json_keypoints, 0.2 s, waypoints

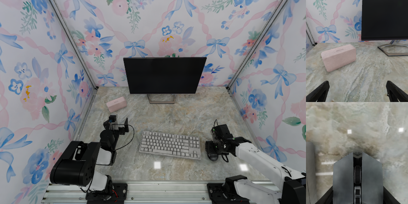R 207 -278 21, 25 -2 -97, -7 -100 0, 61. L 358 282 114, 99 -7 -13, -7 -100 1, 93. Camera -53 74 795, 63 0 -78, 0 -100 0
{"right": {"points": [177.2, -276.5, 137.5, 210.0, -238.0, 21.3, 204.6, -318.9, 21.3]}, "left": {"points": [239.2, 291.0, 129.7, 353.7, 226.1, 114.1, 361.9, 338.4, 113.1]}}

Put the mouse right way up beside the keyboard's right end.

{"right": {"points": [177.3, -276.5, 137.6, 210.7, -227.8, 21.4, 204.0, -329.2, 21.4]}, "left": {"points": [239.3, 291.0, 129.8, 353.8, 226.1, 114.2, 361.9, 338.4, 113.2]}}
